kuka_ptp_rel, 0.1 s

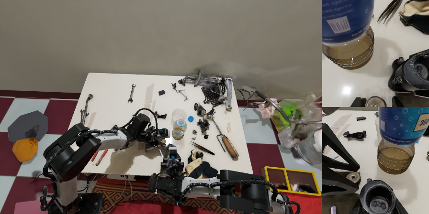R joints 81 132 70 -1 71 61, 224 -7 24, 96 -1 -29, 0 -100 2, 35. L joints -41 118 55 15 36 33, 275 30 17, 2 -80 -60, -100 -3 1, 35. Camera 20 47 823, 49 0 -87, 1 -100 1

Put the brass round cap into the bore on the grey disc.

R: GRIP(30.8)
L: PTP_REL {A1 0.07, A2 0.03, A3 0.06, A4 -0.01, A5 0.06, A6 0.09}
L: GRIP(30.9)
